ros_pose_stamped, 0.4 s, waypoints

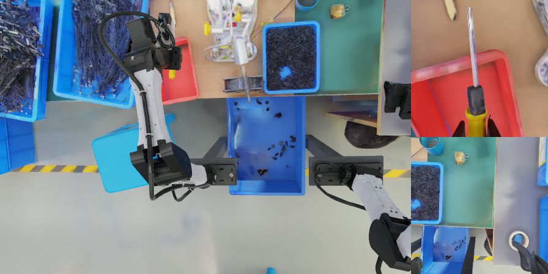R 270 -270 323, 47 0 -88, 2 -100 1, 92. L 395 302 109, 20 -8 -98, -14 -99 5, 17. Camera 257 61 1032, -12 16 -98, -4 -99 -16
right_pose: {position: {x: 0.2696, y: -0.2697, z: 0.3228}, orientation: {x: 0.970, y: 0.011, z: 0.243, w: 0.000}}
right_gripper: {position: 0.0918}
left_pose: {position: {x: 0.3948, y: 0.3018, z: 0.1092}, orientation: {x: 0.992, y: -0.067, z: 0.105, w: 0.031}}
left_gripper: {position: 0.0173}

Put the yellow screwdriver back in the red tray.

right_pose: {position: {x: 0.2697, y: -0.2697, z: 0.3228}, orientation: {x: 0.970, y: 0.012, z: 0.243, w: 0.000}}
left_pose: {position: {x: 0.3440, y: 0.3162, z: 0.0828}, orientation: {x: 0.985, y: -0.139, z: 0.097, w: 0.017}}
left_gripper: {position: 0.0000}
